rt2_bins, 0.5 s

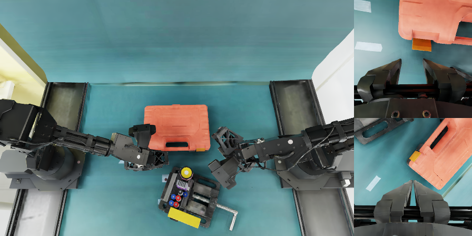R 18 -143 155, 30 33 -90, 63 64 44, 0. L 5 112 36, 18 3 -98, 12 -99 -1, 41. Camera -202 -7 873, 42 1 -91, 0 -100 -2

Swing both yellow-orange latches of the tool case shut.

0 126 109 135 128 127 129 255 145 128 134 134 67 145 117
